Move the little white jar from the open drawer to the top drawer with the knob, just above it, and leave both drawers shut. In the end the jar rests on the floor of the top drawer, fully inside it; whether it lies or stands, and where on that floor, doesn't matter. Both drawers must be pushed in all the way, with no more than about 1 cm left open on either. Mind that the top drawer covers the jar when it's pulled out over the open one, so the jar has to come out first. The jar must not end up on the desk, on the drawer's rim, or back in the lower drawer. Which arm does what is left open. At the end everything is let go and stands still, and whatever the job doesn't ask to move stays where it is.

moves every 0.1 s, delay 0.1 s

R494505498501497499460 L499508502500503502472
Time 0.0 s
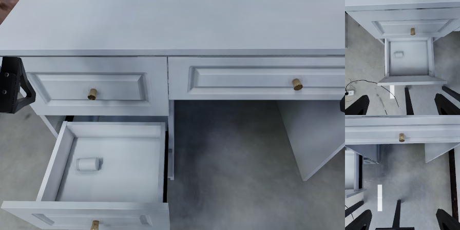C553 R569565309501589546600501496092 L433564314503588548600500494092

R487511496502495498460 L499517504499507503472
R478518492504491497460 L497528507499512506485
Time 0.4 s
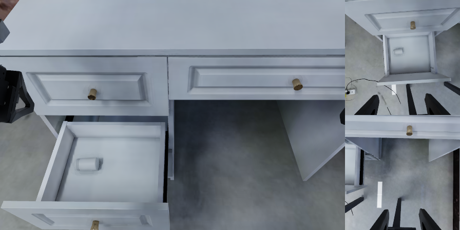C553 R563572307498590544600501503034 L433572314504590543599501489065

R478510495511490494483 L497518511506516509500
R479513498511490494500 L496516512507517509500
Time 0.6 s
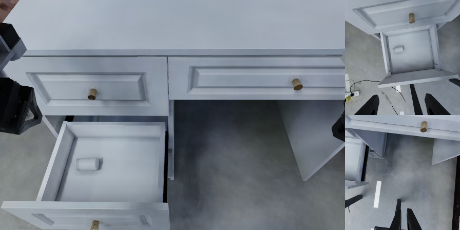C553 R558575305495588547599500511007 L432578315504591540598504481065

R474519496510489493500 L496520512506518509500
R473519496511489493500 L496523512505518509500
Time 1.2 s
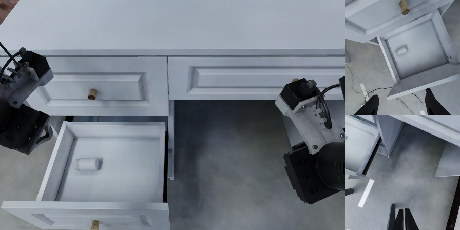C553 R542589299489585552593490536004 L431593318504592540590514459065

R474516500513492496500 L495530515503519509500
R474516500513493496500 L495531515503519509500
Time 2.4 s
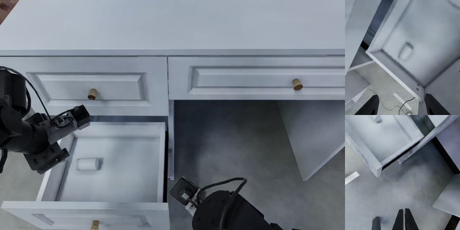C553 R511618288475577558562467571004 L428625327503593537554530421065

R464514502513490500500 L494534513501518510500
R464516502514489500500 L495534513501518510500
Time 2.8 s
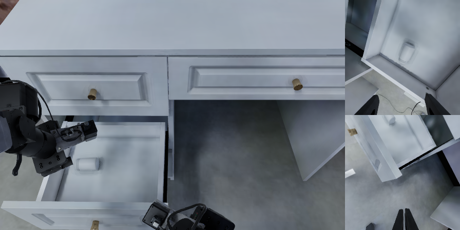C553 R501628285471575559550460577004 L426637330501593536539533414065

R472506505512493502500 L498523509501514507500
R472507507512493503500 L498524509501514507500
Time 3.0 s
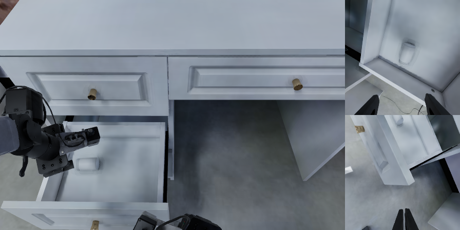C553 R496633284469575559544456579004 L426642331500593536531534411065

R472510507512493502500 L499526509501515507500
R472518504511492500500 L500531509500516507500
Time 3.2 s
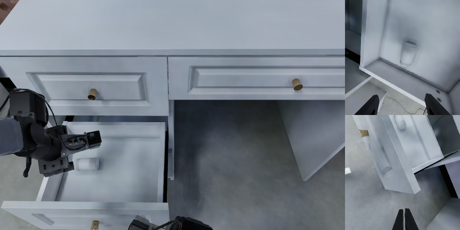C553 R493636285466572560541454579004 L425644333499593537525536410065

R478512504510494500500 L501526505499514506500
R480505506510495502500 L502523506499513506500
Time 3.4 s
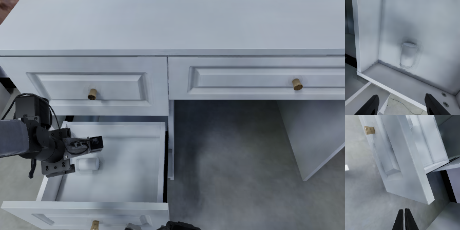C553 R489641284465573559535451580004 L425649334499593536518535408065

R481502507510496503500 L502520506500512505500
R484504506509497502500 L503521505499511505500
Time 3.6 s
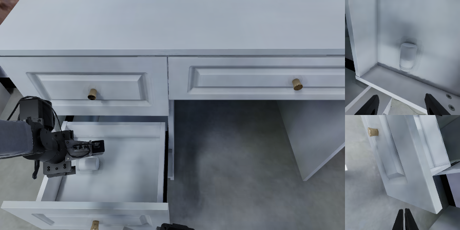C553 R487643284463571560533450580004 L424652335498593536512536407065

R486504506508497501500 L502518505499510504500
R488500506507498501500 L502515505500509504500
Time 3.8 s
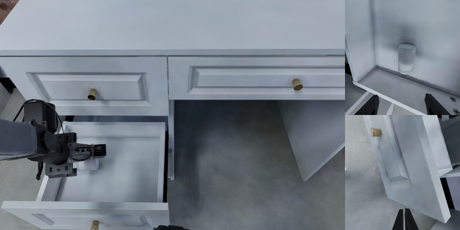C553 R485646284462570560530448580004 L425656335498594535508535407065

R489498506507499502500 L502511504500508503500
R489497506506499502500 L502510505500507503500
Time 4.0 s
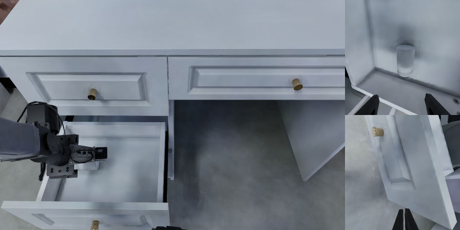C553 R484647284461570560529447580004 L424658335497593535504535407065

R489498506506499502500 L503510504499507502500
R489499506506499501500 L503511504499507502500
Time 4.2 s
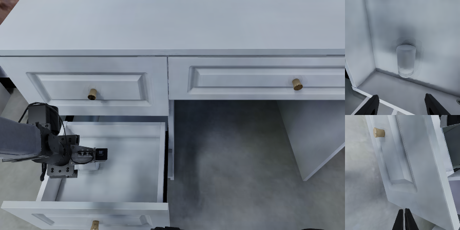C553 R484648284461569560528446580004 L424659336497593536502536407065

R488499505506499501500 L503510504499506502500
R489496505505500501500 L502506505500505502500
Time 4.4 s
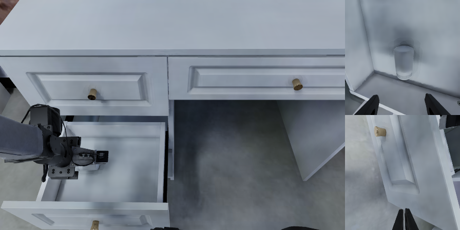C553 R483650284461569560527446580004 L425660336497594535499535406065

R489492506505500502500 L502503505500504501500
R490490507505501503500 L502502505500503501500
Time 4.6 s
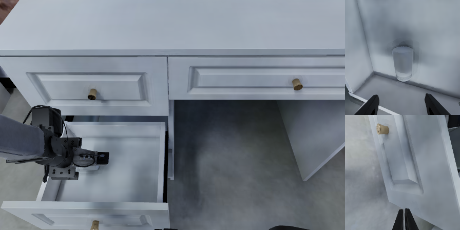C553 R483651284461570560525445580004 L425661336497594535498535406065

R491490506505501503500 L502502504
R491491506505501502500 L502502504
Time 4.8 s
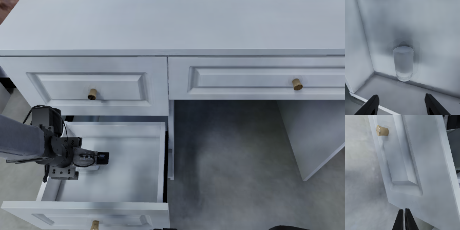C553 R483651284460569560525445580004 L425661336497594535497535406065

R492491506505501502500 L502502504
R493493505504501502500 L502502503
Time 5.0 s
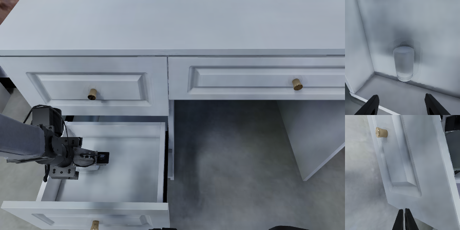C553 R482650285460568561526444579004 L425661336497593535497535406065

R496495504503501501500 L502501501
R499498502
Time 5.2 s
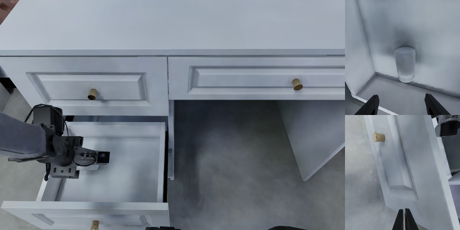C553 R481649285459566563527443578004 L425662337497593535496535407065

hold
hold
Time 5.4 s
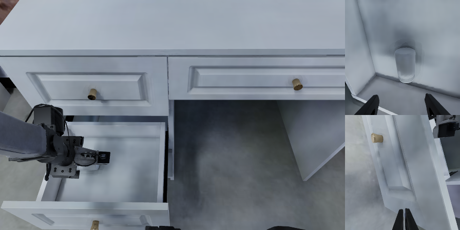C553 R481648286459566564527442577004 L425662337497593535495535407065

hold
hold
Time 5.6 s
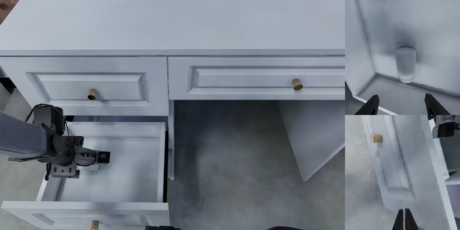C553 R481648286460565564527442577004 L425661337497593536495535407065

L502508501498499499500
L504516503497499499500
L505526506496498499500
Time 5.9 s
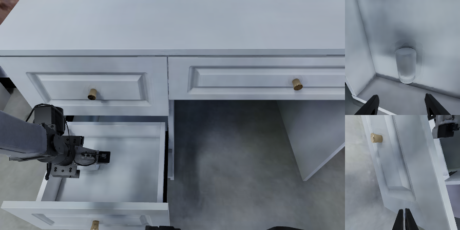C553 R481648286460565564527442577004 L425663338497594535495535406065

L505529506495496498500
L503523507497495499500
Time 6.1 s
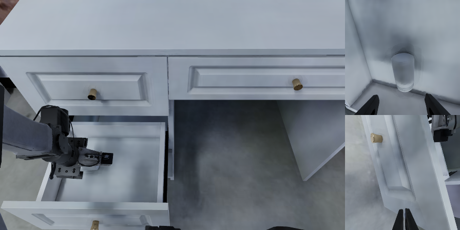C553 R481648286460565564527442577004 L427667338498595531494531405065

L500517508498494499500
L499514507499495499500
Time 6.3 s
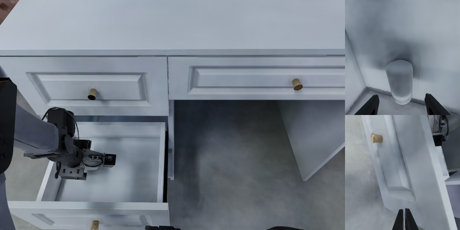C553 R481648286460565564527442577004 L427672339498596529495529404065

L499513507499495499500
L499513504499495499500
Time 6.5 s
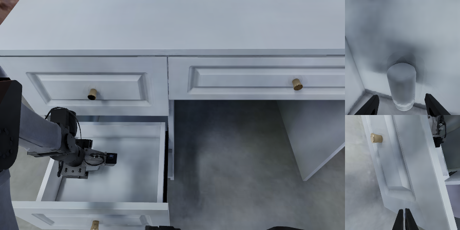C553 R481648286460565564527442577004 L427674340498596528496528404065

L499510502499495499500
L499506502499496499500
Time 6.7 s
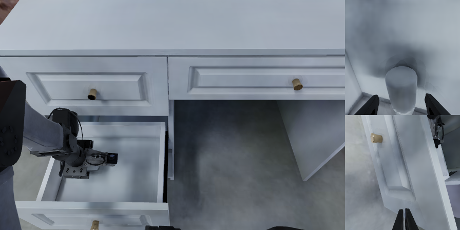C553 R481648286460565564527442577004 L427676341498596527497527404065

L499506502500496499500
L499507502499496499500
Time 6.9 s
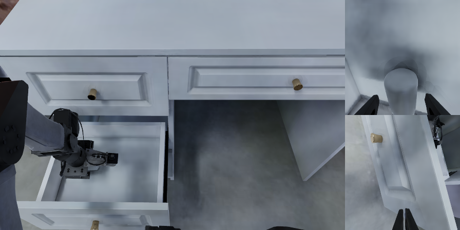C553 R481648286460565564527442577004 L427677341498596527498527404065

L500510500498496499500
L499509500498496499500
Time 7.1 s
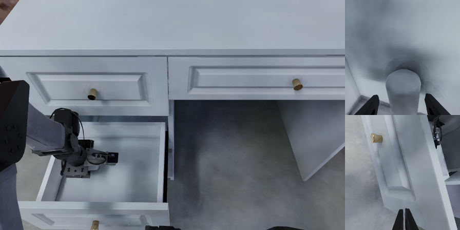C553 R481648286460565564527442577004 L427678342498596527498527404065

L500506499499497500500
L500503497499497500500
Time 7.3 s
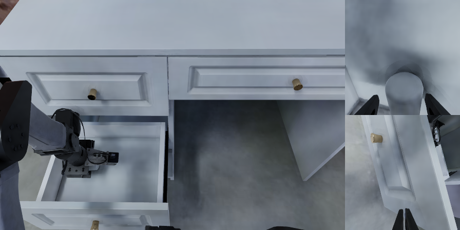C553 R481648286460565564527442577004 L427679343498596526499526403065

L500502497499497500500
L500502497499497499500
